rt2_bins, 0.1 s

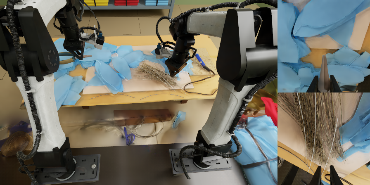R 354 -194 66, 0 1 -100, 69 -73 0, 14. L 421 216 126, -2 0 -100, -100 -4 2, 18. Camera -82 12 548, 57 -7 -82, -7 -100 3

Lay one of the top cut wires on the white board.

0 130 128 127 128 126 129 218 128 128 128 128 128 128 255
